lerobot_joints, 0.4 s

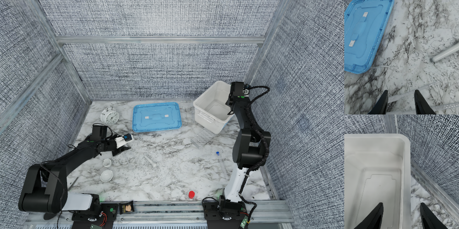R joints -9 111 99 -34 21 24, 509 -443 204, 58 -46 -68, -65 -76 -4, 51. L joints -3 81 39 -15 33 62, 314 190 88, 43 -58 -69, -90 -33 -28, 39. Camera -131 -53 877, 64 -1 -77, -1 -100 0
{"right_j1.pos": -8.9, "right_j2.pos": 111.3, "right_j3.pos": 98.6, "right_j4.pos": -34.0, "right_j5.pos": 21.2, "right_j6.pos": 24.4, "right_grip.pos": 55, "left_j1.pos": -3.4, "left_j2.pos": 80.5, "left_j3.pos": 39.4, "left_j4.pos": -14.7, "left_j5.pos": 33.4, "left_j6.pos": 62.1, "left_grip.pos": 42}

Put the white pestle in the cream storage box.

{"right_j1.pos": -9.3, "right_j2.pos": 111.8, "right_j3.pos": 98.9, "right_j4.pos": -33.3, "right_j5.pos": 22.6, "right_j6.pos": 24.9, "right_grip.pos": 54, "left_j1.pos": -11.2, "left_j2.pos": 87.7, "left_j3.pos": 51.9, "left_j4.pos": -35.2, "left_j5.pos": 35.3, "left_j6.pos": 79.4, "left_grip.pos": 40}
